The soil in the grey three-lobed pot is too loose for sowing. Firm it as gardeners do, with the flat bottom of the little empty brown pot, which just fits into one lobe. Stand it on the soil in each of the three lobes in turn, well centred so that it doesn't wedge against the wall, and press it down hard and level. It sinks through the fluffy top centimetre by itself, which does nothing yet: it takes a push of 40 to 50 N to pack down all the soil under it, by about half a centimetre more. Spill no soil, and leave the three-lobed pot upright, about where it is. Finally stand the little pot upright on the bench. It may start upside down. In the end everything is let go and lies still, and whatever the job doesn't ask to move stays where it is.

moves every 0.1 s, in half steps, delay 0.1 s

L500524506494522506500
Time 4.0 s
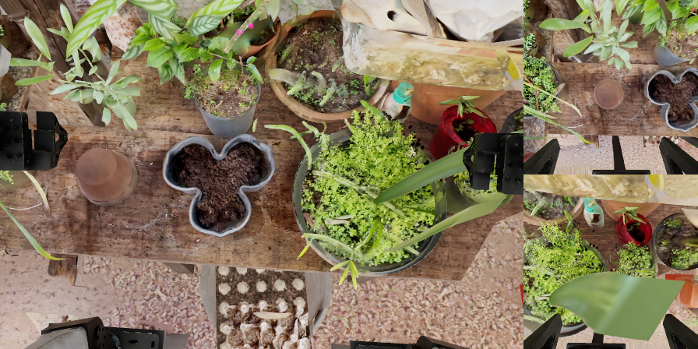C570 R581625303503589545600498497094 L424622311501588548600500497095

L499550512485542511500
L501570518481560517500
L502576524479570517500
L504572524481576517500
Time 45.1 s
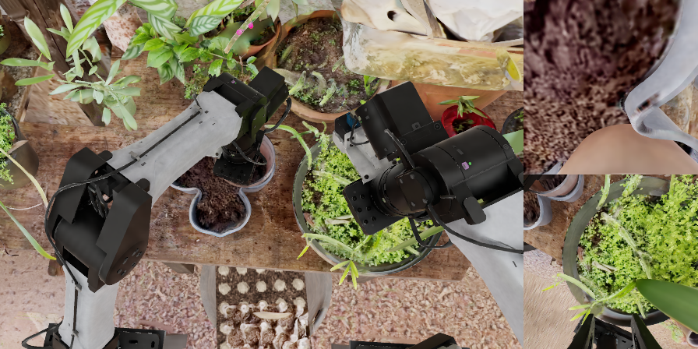C570 R540645294493598517589498546035 L490688322498600496528504596000

L517648519
L519668521
L520682523
L518680523
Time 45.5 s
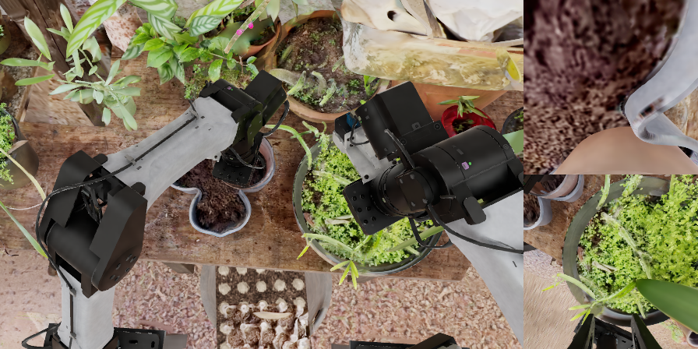C570 R540645294493598517589498546035 L491689322500600499528500596000

L519682521
L517680521
L517680519
L517680519
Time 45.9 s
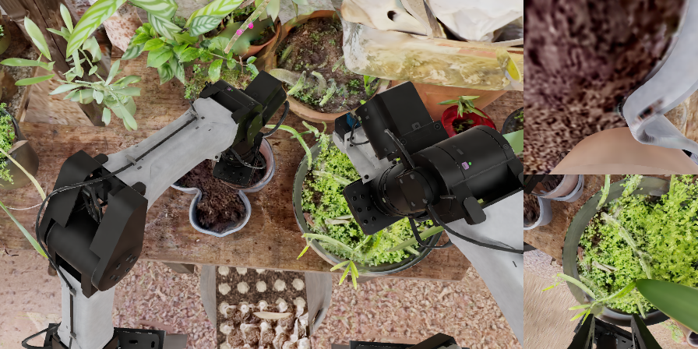C570 R540645294493598517589498546035 L491689322501600500528500596000

L517680519
L517680519
L517680519
L517688519
L517698519
L517704519
L517710519
L517710519
L517710519
L517710519
L517710519
L517710519
L517710519
L517710519
L517710519
L517666519
L517624519
L517582519
L517540519
L515502517
L513470515
L513430515500502500514
L511392511500502498514
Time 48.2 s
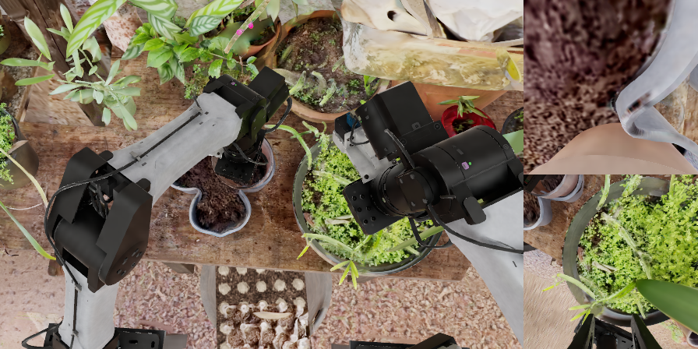C570 R540645294493598517589498546035 L492687324500600499528501596001

L502386500498502500533
L493398487494502504523
L487428481492502505512
L489450481492502505500
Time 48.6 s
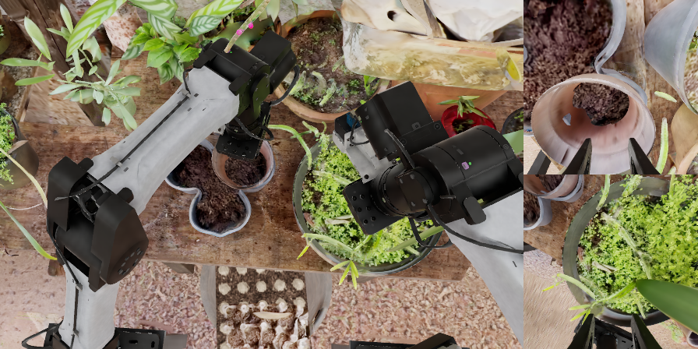C570 R540645294493598517589498546035 L494669327502600503528497596036

L491480483492502505500
L495496490492502505500
L498506494494502504500
L502506500
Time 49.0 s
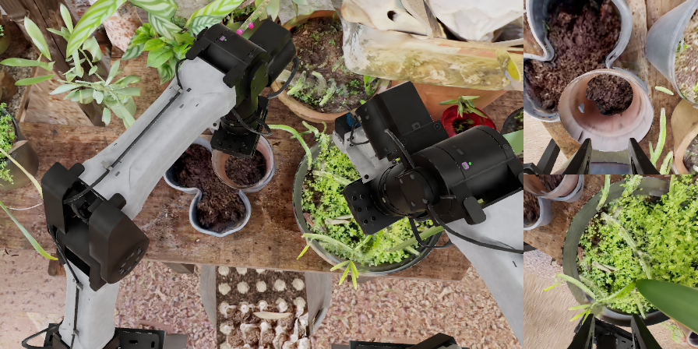C570 R540645294493598517589498546035 L493664325500600500528500596036

L502504500
L504504502
L504504502
L504502502
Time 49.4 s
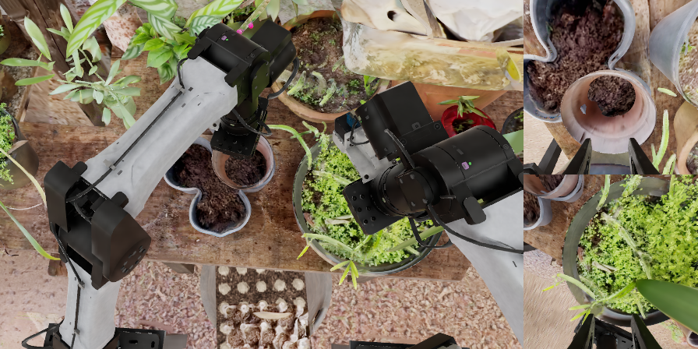C570 R540645294493598517589498546035 L493664325500600499528501596036

hold
L504498502
hold
hold
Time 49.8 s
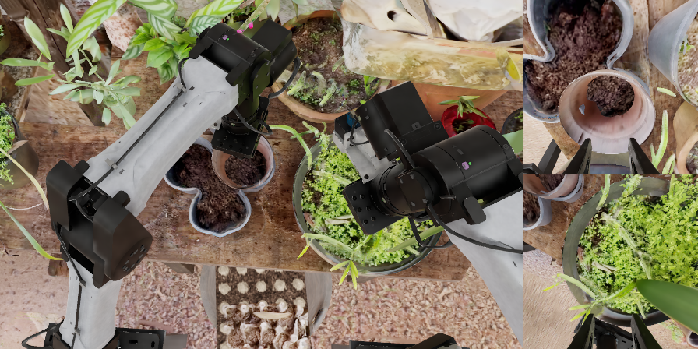C570 R540645294493598517589498546035 L493664325500600499528501596036

hold
hold
L506538506500500500464
L509574517500500500464
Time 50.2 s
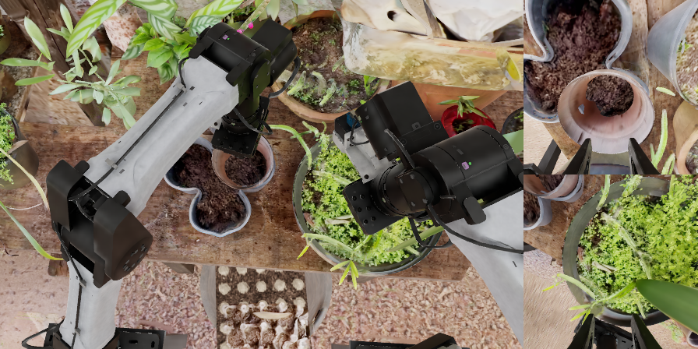C570 R540645294493598517589498546035 L493665325500600499528501596026

L511604519500500500486
L514614523
L514600523504498496500
L514586523508498495500
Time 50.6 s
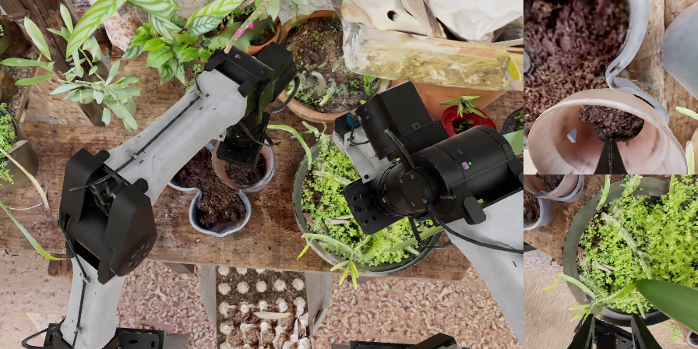C570 R540645294493598517589498546035 L493679325497600495529505596000

L513572521509498493500
L509566517506498494500
L507576515506498494500
L505596512504498496500
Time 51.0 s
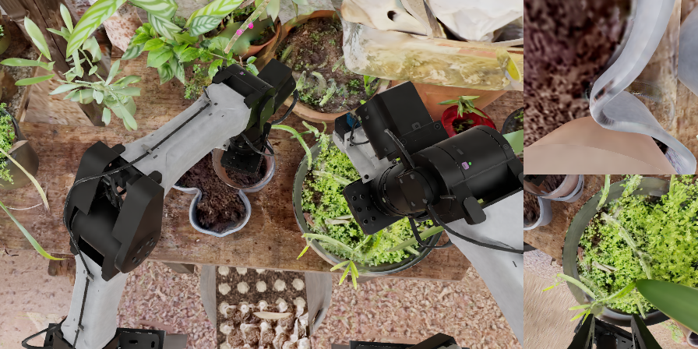C570 R540645294493598517589498546035 L494688326498600496529504596000

L505624512
L505652512
L505678512
L507698515
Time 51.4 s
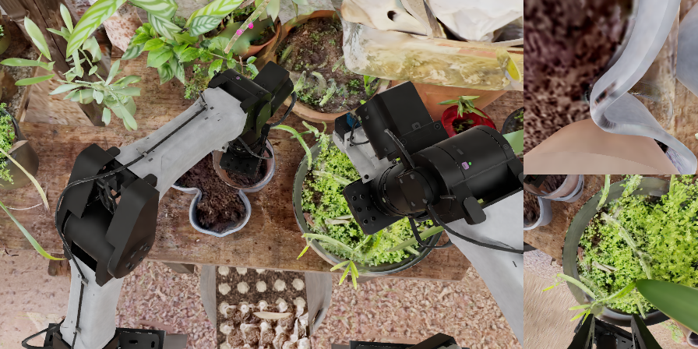C570 R540645294493598517589498546035 L494689326500600499529500596000

L507702515
L507712515
L507710515
L507710515
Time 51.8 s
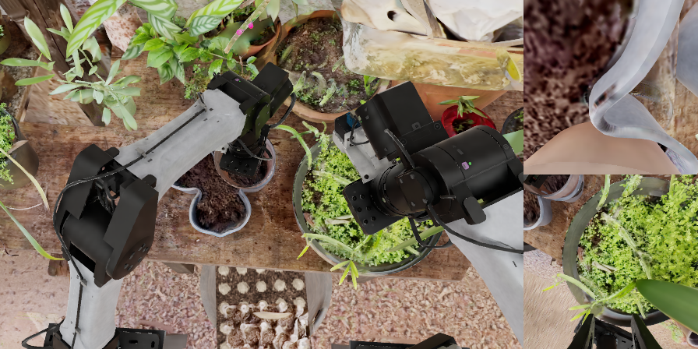C570 R540645294493598517589498546035 L494689326501600500529500596000

L507722515
L507732515
L507732515
L507732515
L507732515
L507732515
L507732515
L507732515
L507732515
L507732515
L507732515
L507732515
L507732515
L507732515
L507686515
L507642515
L507596515
L507552515
L507510515
L503478510
L502436504
L498396500
